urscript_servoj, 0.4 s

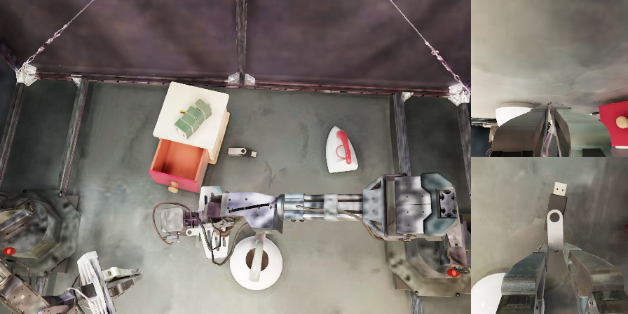R joints -3 28 -5 4 50 -14, 15 60 60, -3 29 -96, 99 16 1, 16. L joints -54 -4 58 64 53 49, -94 203 62, 35 -62 -71, 87 49 0, 0. Camera -161 -22 1037, 34 2 -94, 5 -100 0
servoj([-0.0479, 0.4896, -0.0837, 0.0671, 0.8665, -0.2458]) # right
rq_move(192) # right
servoj([-0.9436, -0.0753, 1.0090, 1.1257, 0.9237, 0.8601]) # left
rq_move(255) # left

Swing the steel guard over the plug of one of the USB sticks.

servoj([-0.0488, 0.6371, -0.3140, 0.2088, 0.9905, -0.6762]) # right
rq_move(254) # right
servoj([-0.7316, 0.0241, 0.9818, 1.3221, 0.7846, 0.8311]) # left
